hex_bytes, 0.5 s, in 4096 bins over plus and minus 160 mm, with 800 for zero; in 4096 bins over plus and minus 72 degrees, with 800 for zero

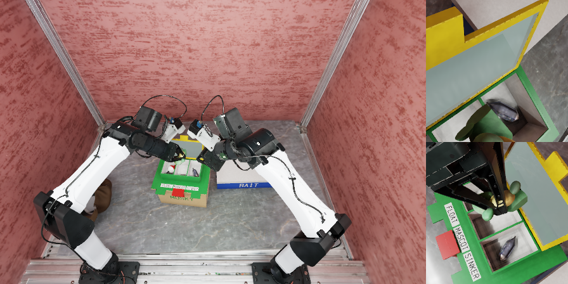R -28 552 395, -60 72 35, 51 0 86, 28. L -113 630 448, 61 77 19, 70 -41 -59, 18. Camera 892, 1 77 63, 100 -1 0

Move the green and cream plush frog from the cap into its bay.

800800800800800800B3E7437D48CF7D67BE879D87
